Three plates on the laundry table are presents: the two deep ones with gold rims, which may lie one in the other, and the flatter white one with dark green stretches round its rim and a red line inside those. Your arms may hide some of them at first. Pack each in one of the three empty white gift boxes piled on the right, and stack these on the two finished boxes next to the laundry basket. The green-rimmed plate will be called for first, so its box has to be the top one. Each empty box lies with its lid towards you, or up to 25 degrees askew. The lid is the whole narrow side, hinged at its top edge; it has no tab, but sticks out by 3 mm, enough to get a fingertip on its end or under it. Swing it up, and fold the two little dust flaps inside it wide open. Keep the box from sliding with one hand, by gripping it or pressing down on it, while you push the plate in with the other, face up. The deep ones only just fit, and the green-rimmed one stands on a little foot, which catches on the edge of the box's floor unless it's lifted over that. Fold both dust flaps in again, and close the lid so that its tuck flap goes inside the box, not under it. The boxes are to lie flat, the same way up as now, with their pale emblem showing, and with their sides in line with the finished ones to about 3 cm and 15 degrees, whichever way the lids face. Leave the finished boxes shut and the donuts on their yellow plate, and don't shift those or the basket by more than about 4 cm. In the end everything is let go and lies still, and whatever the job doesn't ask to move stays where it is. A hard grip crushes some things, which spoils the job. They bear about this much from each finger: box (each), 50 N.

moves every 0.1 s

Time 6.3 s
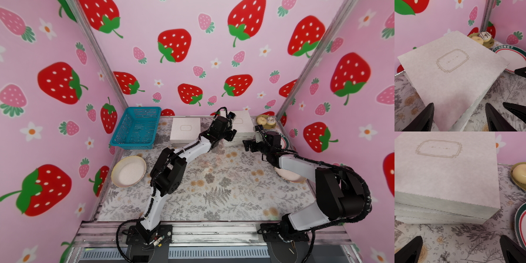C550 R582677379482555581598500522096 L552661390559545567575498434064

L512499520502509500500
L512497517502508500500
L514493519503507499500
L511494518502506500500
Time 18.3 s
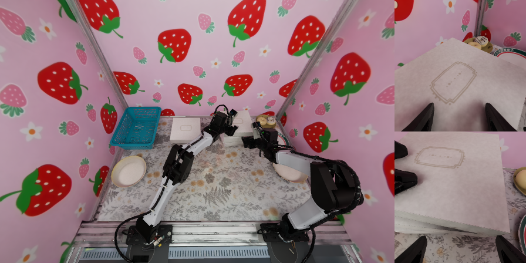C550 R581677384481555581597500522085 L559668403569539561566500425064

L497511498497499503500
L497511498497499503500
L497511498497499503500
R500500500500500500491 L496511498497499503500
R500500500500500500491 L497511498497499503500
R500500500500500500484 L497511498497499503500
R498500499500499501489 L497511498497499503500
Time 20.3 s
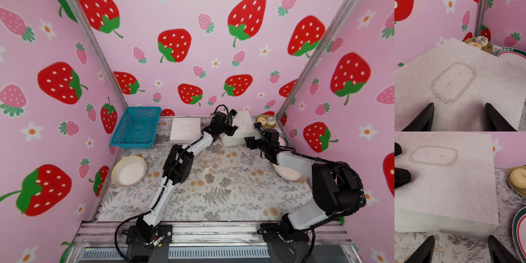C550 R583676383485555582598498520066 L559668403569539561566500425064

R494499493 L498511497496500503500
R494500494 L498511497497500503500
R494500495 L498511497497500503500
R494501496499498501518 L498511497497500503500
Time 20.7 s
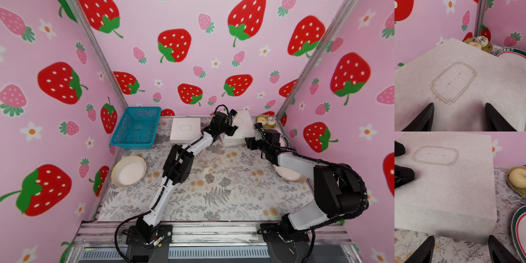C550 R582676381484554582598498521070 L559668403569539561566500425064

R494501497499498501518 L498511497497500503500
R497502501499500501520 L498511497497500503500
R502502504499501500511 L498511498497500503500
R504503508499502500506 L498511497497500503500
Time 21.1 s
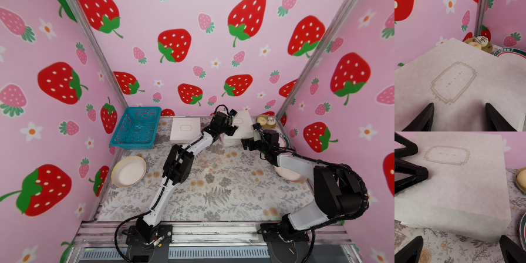C550 R580676381480554581597500525095 L559668403569539561566500425064

R506503512499503499500 L498511498497500503500
R506503511499503499491 L498511497497500503500
R507503511499503499491 L498511497497500503500
R506503510499503499482 L498511497497500503500
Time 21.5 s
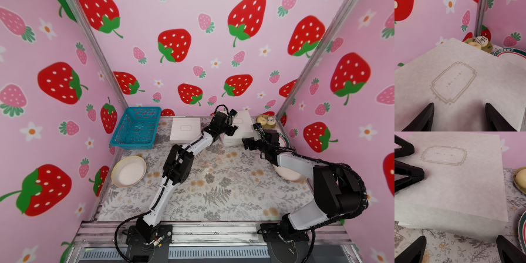C550 R581676381481554582597499523084 L559667403569539561566500425064

R503503509499502499482 L498511497497500503500
R501503508499502500485 L498511497497500503500
R499502508499501500493 L498511498497500503500
R499502506 L498511497497500503500
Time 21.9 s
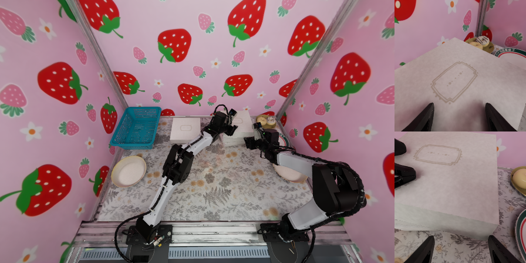C550 R582677383482555582598499522067 L558667404569539561567500425064

R499501504 L498511497497500503500
L498511497497500503500
L498511497497500503500
L498511497497500503500
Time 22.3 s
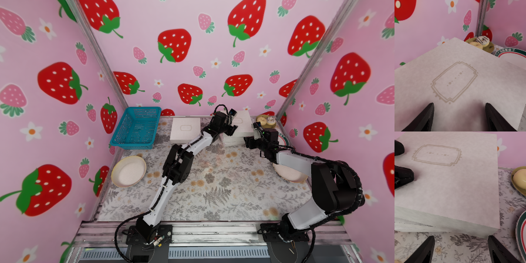C550 R581677384483555581598499522067 L558668404569539561567500425064

L498511497497500503500
R499500499 L498511497497500503500
R500500498 L498511497497500503500
R500500496 L498511497497500503500
R500500494 L498511497497500503500
R500499492 L498511497497500503500
R500499489 L498511497497500503500
R500498487 L498511497497500503500
R500497484 L498511497497500503500
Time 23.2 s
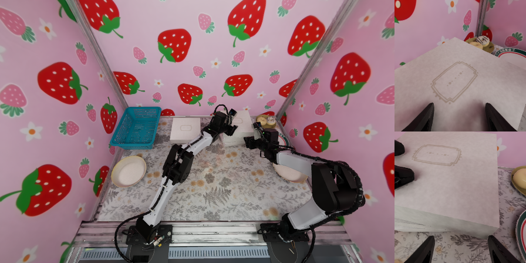C550 R582677383482555581598499522066 L558668404569539561567500425064

R500495483 L498511497497500503500
R500494483 L498511497497500503500
R500493484499500500495 L498511497497500503500
R500493485499500500495 L498511497497500503500
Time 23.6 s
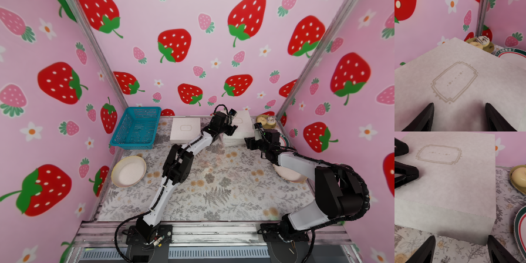C550 R582675381483556581598499521064 L558667404569539562567500425064

R500492486 L498511497497500503500
R499491486 L499511497497500503500
R499490488 L499511497497500503500
R499489489 L499511497497500503500
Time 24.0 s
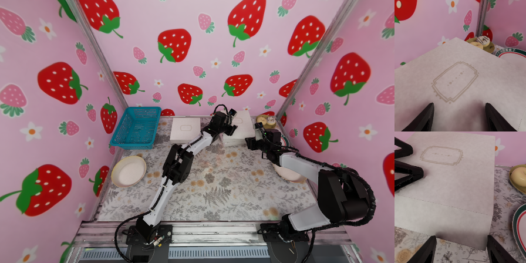C550 R581673379482556581598500521063 L558667404568539562567500426064

R503489490501499500533 L499511497497500503500
R506489491502500500533 L499511497497500503500
R514490493503502499518 L499511497497500503500
R522493496502505497500 L499511497497500503500
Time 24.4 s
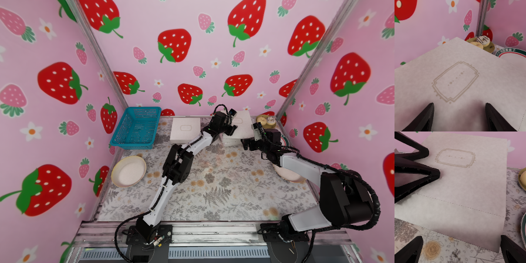C550 R578672377476556579596502527095 L558667404568539562567500426064

R522494496502506497500 L499511497497500503500
R521495496502506497500 L499511497497500503500
R521495496502506497500 L499511497497500503500
R521495496502506496500 L499511497497500503500
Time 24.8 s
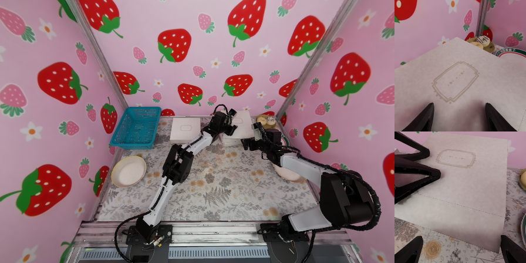C550 R578671377476556579596503528095 L558667404568539562567500426064

R521495496502506496500 L499511497497500503500
R520497497502506496500 L499511497497500503500
R517505498500506497500 L499510497497500503500
R511508499498505497500 L500510497497500502500
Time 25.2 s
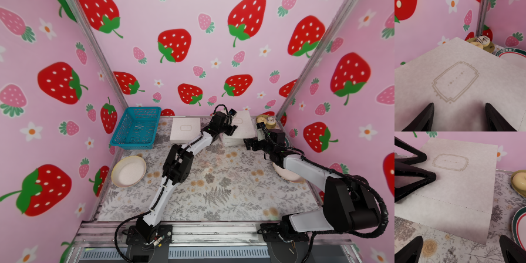C550 R581669376478554581597501525095 L558667404568539562567500426064

R507505501499503498500 L499510497497500502500
R504502502 L500509497498500502500
R502501501 L500510497498500502500
R501501501 L499509497497500502500
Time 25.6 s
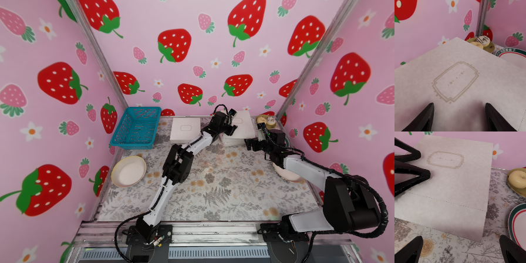C550 R582670376481555582597499523095 L558667404568539562567500426064

L499509497497500502500
L499509497498500502500
L500509497498500502500
L500509497498500502500
L500510497497500502500
L499510497497500502500
L499510497497500502500
R497501487501504501491 L500510497497500502500
R496500472503508501491 L500509497498500502500
R494500473508503499485 L500510497497501502500
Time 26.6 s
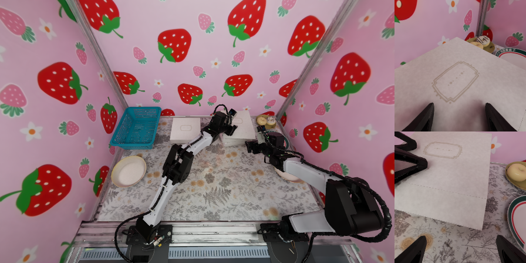C550 R582673371484556581598498521084 L558667404568539562567500426064

R491492484515496498490 L499509497497501502500
R492485500522491498485 L499509497498500502500
R491482505526488497490 L500509497498500502500
R490484505526486496485 L500509497497500502500
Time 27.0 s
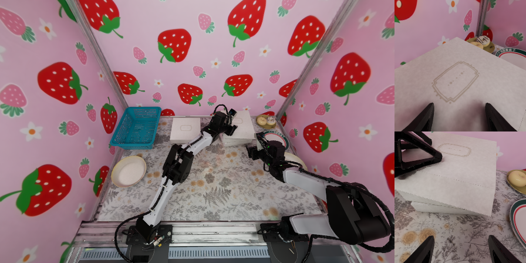C550 R581674368480545587596492526065 L558667404568539562567500426064

R490488504524485494490 L499510497497500502500
R491488503524480474494 L500509497497501502500
R492485502526477455500 L500509497498501502500
R492482502528474440500 L500509497498500502500
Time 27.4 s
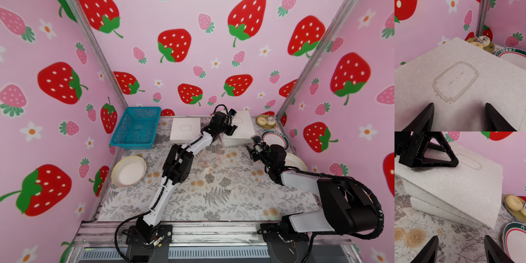C550 R580674369474535590584462539057 L558667404568539562567500426064

R494488500528474432500 L500510497497500502500
R495494498526474427500 L500509497497501502500
R496496497526475425500 L499509497497500502500
R494494497527479444500 L499509497498500502500
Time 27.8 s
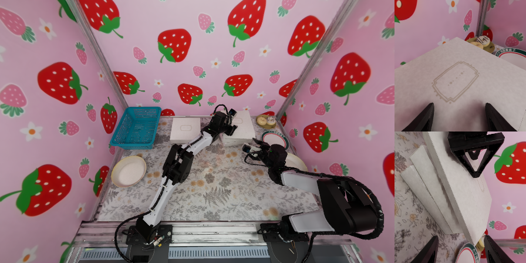C550 R579672369473531591530412538057 L558667404568539562567500426064

R493491498527481464500 L500509497498501502500
R493493498525483479500 L500510497497501502500
R493491498524484487500 L499509497497500502500
R492491503517489492500 L499509497498500502500
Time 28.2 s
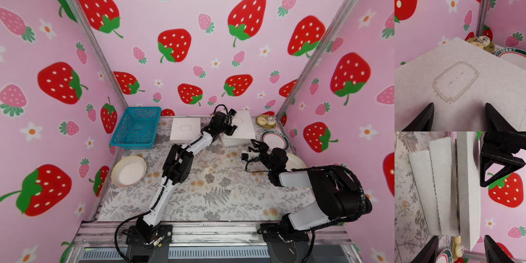C550 R580675370466522591502403524057 L558667404568539562567500426064

R491493509510493496500 L499509497498500502500
R490492514506496498500 L500510497497501502500
R490490519505497500500 L500509497497501502500
R489489521504498500500 L499509497497501503500
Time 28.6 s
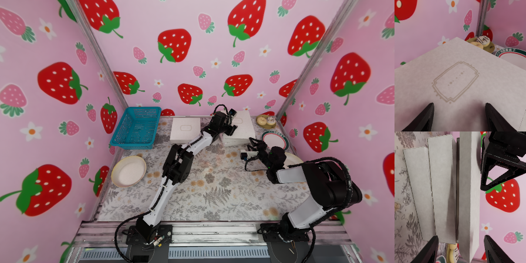C550 R579676374464520591499402521057 L558667404568539562567500426064

R489491520503498501500 L500509497497500502500
R488489520502498501500 L500509497498501502500
R488490520 L500509497498501502500
R490488515502499501500 L499509497497501502500
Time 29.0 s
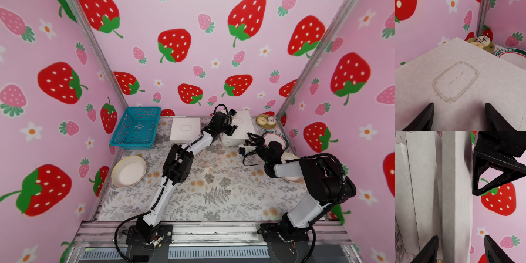C550 R576672381463516591499401517057 L558667404568539562567500426064

R491487511503499501500 L499509497497500502500
R493487508504499500500 L500510497497500502500
R493483508506500500500 L500509497498501502500
R491486515508500501491 L500509497498501502500
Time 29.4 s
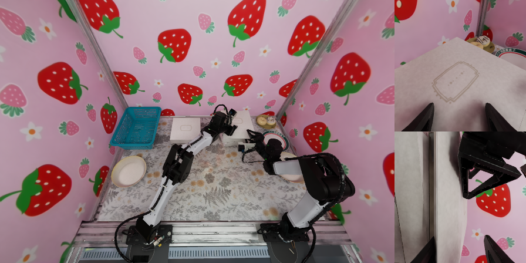C550 R575669384463513592499401514055 L558667404568539562567500426064

R488492522509500501491 L499509497498500502500
R487497527511500501483 L499512496497501503500
R487497528512500501487 L498514496496501504500
R490492520512500501484 L498504495495501504500
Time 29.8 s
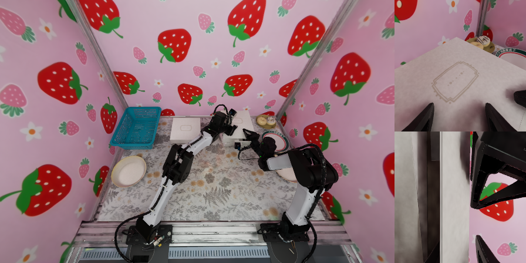C550 R573673392463510592498400510034 L558667404568539562567500426064

R492487513511499500490 L497495493494501505500
R493484506509499500482 L499482493495501504500
R493488504506499500485 L501469494498503501500
R493491502504499501485 L492460492500504499494
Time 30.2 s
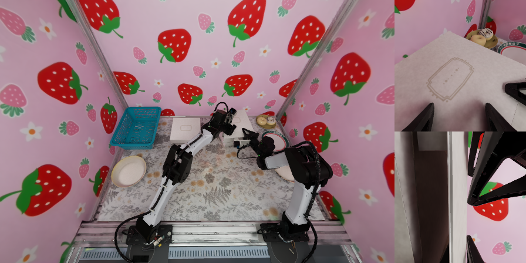C550 R573671394463504593498400504012 L556668403564548560568500427063

R493495500502498501491 L483452492503504495494
R493497499 L475443490505505493500
R493498499 L479442492506504492500
R494498499 L473438498508503491500
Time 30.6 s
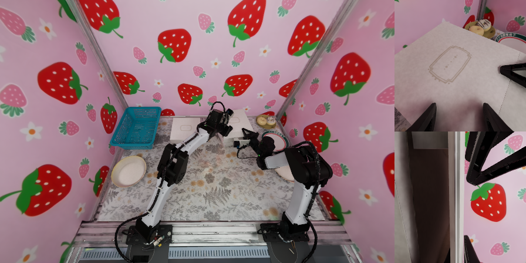C550 R572671394463503593497400502008 L549667399564553556566498425059

R495497499 L469435502510501491500
R495496499 L461431503511501491500
R496496499 L470431507512500490500
R497496499 L485430508514501489500
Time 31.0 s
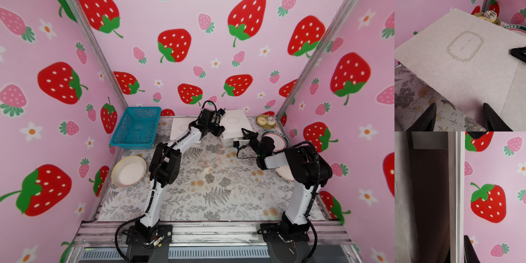C550 R571671394462503592497400502008 L537668398561558554568496427058

R498496499 L500429507516502488500
R498496499 L506428505517503488493
R498496499 L507428505517503488493
R498496499 L508428505517503488500
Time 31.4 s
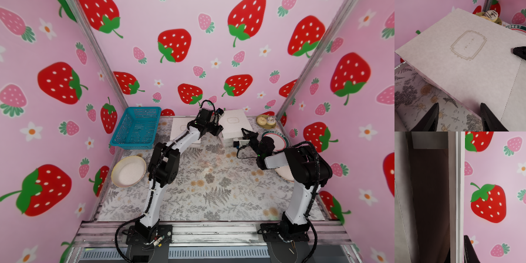C550 R571671394462503592498400503008 L536667398562557554568495427052

R498495499 L493429506516500490500
R498494499 L477434507515497491500
R498494498501500501500 L463447509512494494500
R498494498 L468465511509494496500
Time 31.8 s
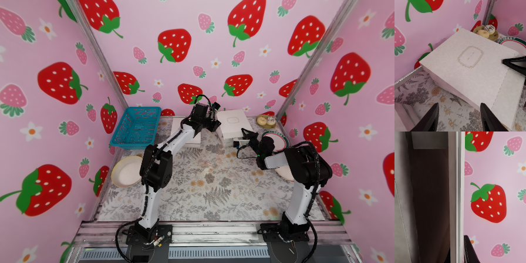C550 R571671394462503592498400503008 L529654397562552559570497428052

R499487500504500501500 L467476512507494497500
R499480501506500500500 L467482509505494498500
R500474502509500500500 L460481507504493499500
R500474502509500500500 L469476509506494498500
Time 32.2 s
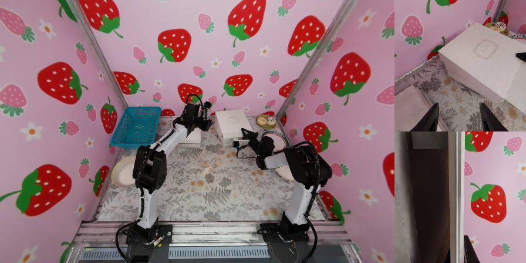C550 R571670394462503592498400502008 L517654398557554561575497433052

R501468503511500500500 L468473509507494498493
R502464505512501500500 L467476508506494499493
R502460505513501500500 L460480506504493500500
R502464504512501500500 L468481508505494500500
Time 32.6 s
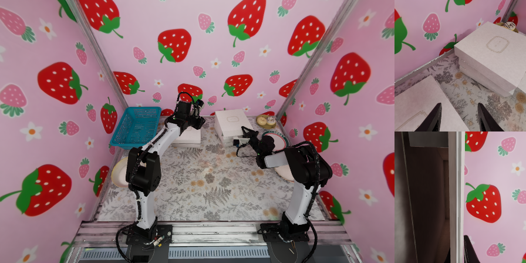C550 R571667395462499592499400498008 L506652399553555565579497439045

R493462501511502499500 L466481508505494500500
R484461499511503499500 L466481507505494500500
R476458498511503499500 L459482507504493500500
R482465499509503499500 L467481507505494500500
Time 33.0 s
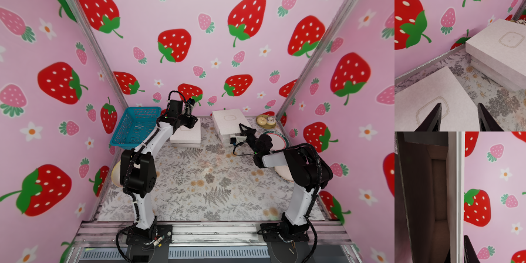C550 R564660394461493592499400492008 L494651399547558567583497444045

R482474499507505499500 L467480508506494500493
R478481499507506500500 L467481507505494500493
R472482499507507500500 L460482507505493501500
R478483500507505500500 L468482507505494500500
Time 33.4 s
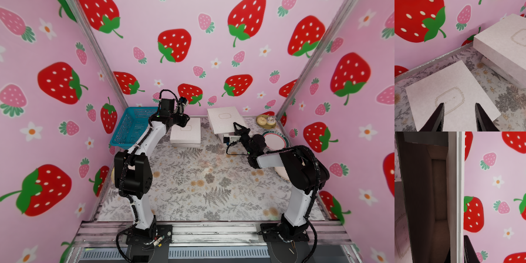C550 R554656393462489592499401488008 L483649400541559569587498450039

R478488501506506500500 L481482507506497500500
R476494502506508500500 L495484506506499500500
R472496502506508500500 L501485506507500499500
R464499499506506499500 L502483507507500499500
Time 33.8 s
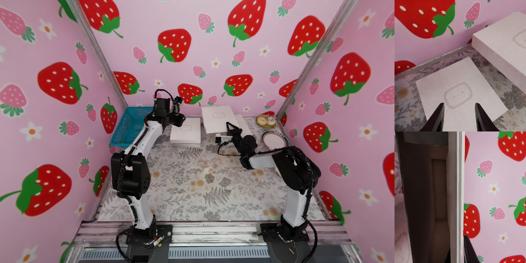C550 R543655392465487593498401486008 L479649400539560570588498452039

R465498499506505499500 L502483508508500499500
R467497500506506499500 L502483508508500499500
R480496501506505500500 L501484507507500499500
R478497500505505500500 L501487505505500499500
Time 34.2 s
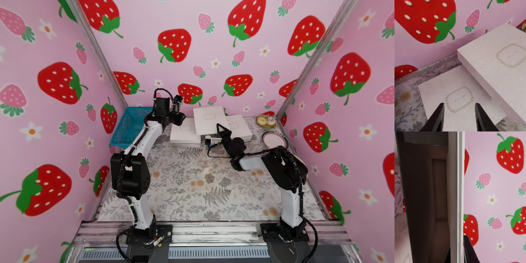C550 R531657390465485592497401483008 L479647401540557572588500452039

R474498500504504500500 L501492503503500499500
R466499500503504500500 L501496502
R474500499502502499500 L501498501
R473503499
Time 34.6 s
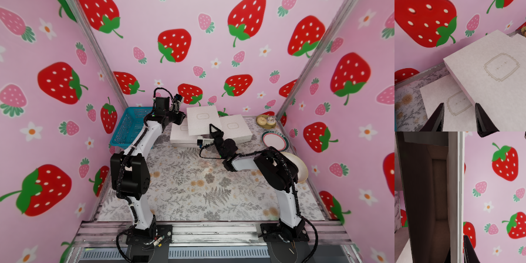C550 R520655389465483592498402481008 L479645402540555573588500452039

R472506500500503498500
R465508502500503498500
R458510498500502497500
R456511497500502497500
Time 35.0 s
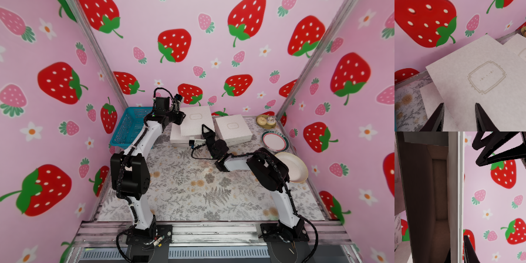C550 R508656388465482592499402480008 L480645402540555573588500452039

R462511499500503497500
R476509502499503497500
R482508502499503497500
R484507502500503497500
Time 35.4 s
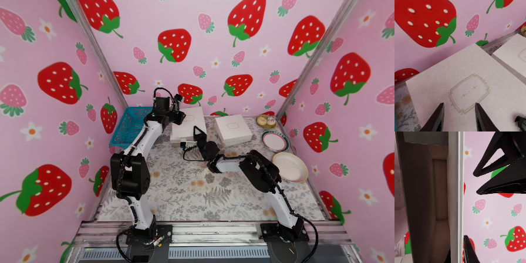C550 R498657387465482592499402480008 L480645402540555573588500452039

R483506502501502498500
R483509501500502498500
R485509500
R488507500
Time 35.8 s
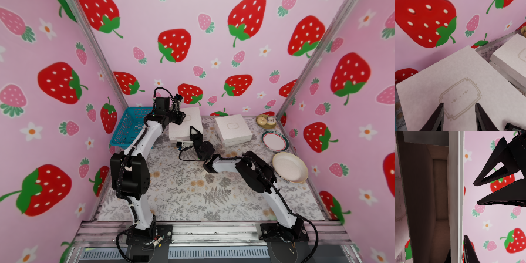C550 R493657386465481592499402480008 L480645402540555573588500452039

R490506501
R491506502
R490506502
R491507501
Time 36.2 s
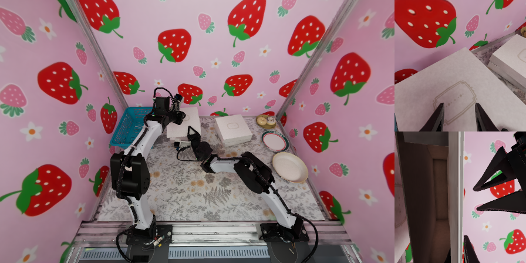C550 R490657386466481592499402480008 L480645402540555573588500452039

R493507501
R496507502
R498507503
R499507503
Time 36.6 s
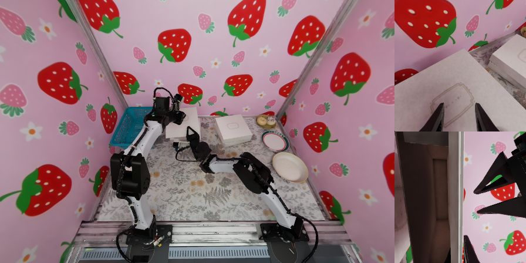C550 R489657386466482592498402480008 L480645402540555573588500452039

R499506502
R499506502
R499505502
R499503501
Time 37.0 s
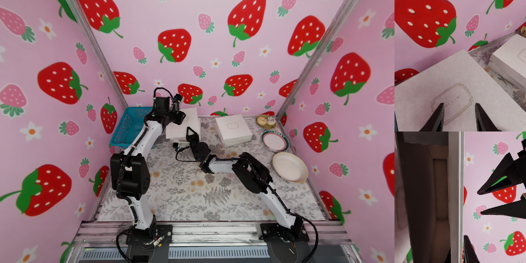C550 R488659386466482592497402480008 L480645402540555573588500452039

hold
hold
hold
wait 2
R505513496500505501500
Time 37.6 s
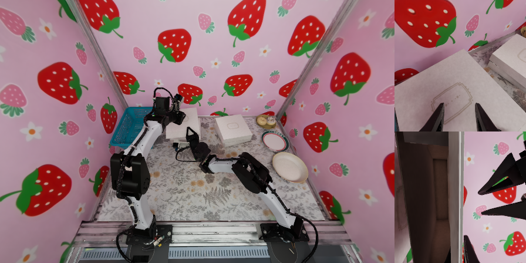C550 R489659387467482593496402480008 L480645402540555573588500452039

R509526492500511502500
R510531491500513502500
R506532493496509500500 L499502499499500501500
R503525496493504499500 L499505497498500501500
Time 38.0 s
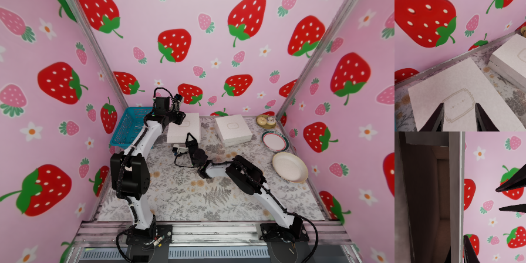C550 R489669384475485596493402483008 L480645401540555573588500452039

R504512499491501501500 L501520500492503504506
R503513499488500500500 L502534504487505507506
R503511500489500499500 L503534505488505507500
R503507499489500498500 L503552507484507509506
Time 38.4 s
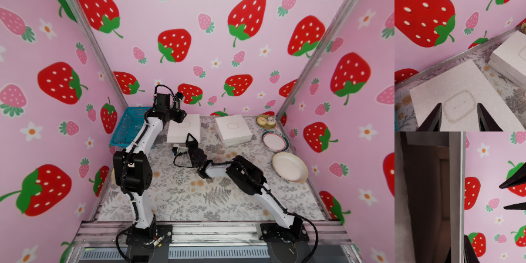C550 R489671384476489596498401488008 L480646403540560569587500450045

R503505498489500499500 L504562506481508511506
R504503498491500499508 L505561514482510512510
R504501497494500500508 L505562515483510512507
R505500493496500500514 L504554509487508509500
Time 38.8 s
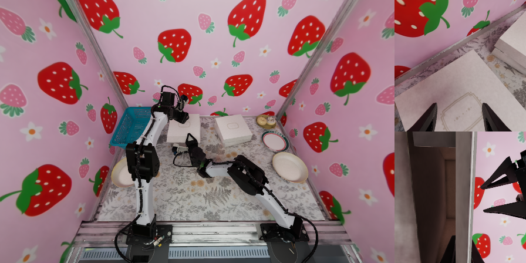C550 R489672384476495597498400494016 L482658410539571559583502444056

R506497488497500501508 L501546502491505507500
R508497481498500501506 L499540495493504505500
R509496476 L499536496495502503500
R509495476 L499536495495502503500
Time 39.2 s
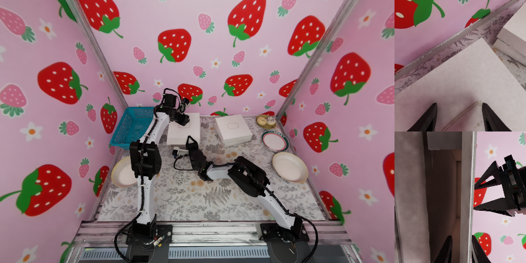C550 R490674380475497597497400496024 L482663410539574555581502441056

R509494477499501501500 L499530496495501503500
R508489480498501500510 L498521498497501502500
R507484481498501500510 L498517499498501502500
R506476485499500500515 L498518499498501502500
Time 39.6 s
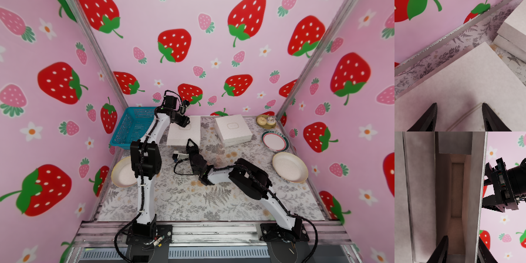C550 R490674373475498597495400497036 L483666409539575553581501441056

R508469489499500501510 L498518499497501502500
R510466493500501502514 L497518499497501502500
R511467495500501502509 L498517498497501502500
R510474497499500501505 L498517498497500502500
